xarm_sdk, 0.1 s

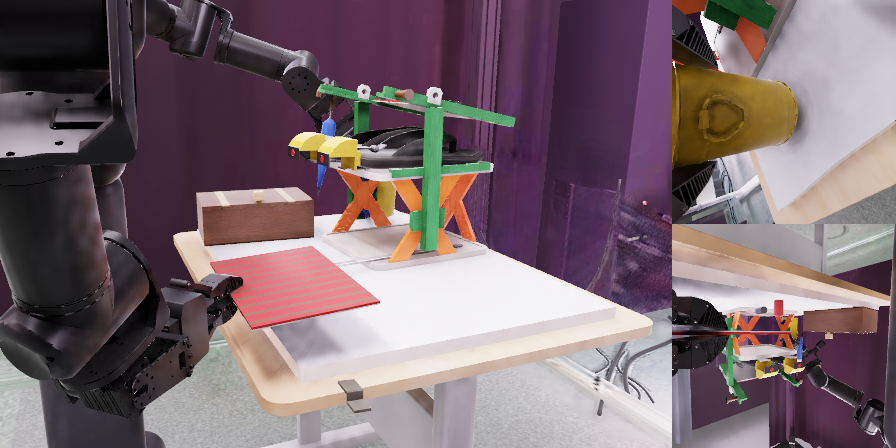R 155 -226 66, 70 71 5, -5 -3 100, 5. L 629 273 93, 45 -44 -78, 67 74 -3, 92. Camera 0 -954 336, 37 90 -24, 92 -38 0
right.set_servo_cartesian([154.6, -226.1, 65.7, 86.9, 0.8, 135.1])
right.set_gripper_position(41)
left.set_servo_cartesian([629.2, 272.7, 93.3, -177.7, 39.0, 139.1])
left.set_gripper_position(831)

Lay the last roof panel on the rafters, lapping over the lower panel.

right.set_servo_cartesian([174.0, -213.8, 96.5, 82.0, 1.7, 135.0])
right.set_gripper_position(0)
left.set_servo_cartesian([619.8, 277.4, 120.7, -174.7, 37.7, 140.0])
left.set_gripper_position(466)
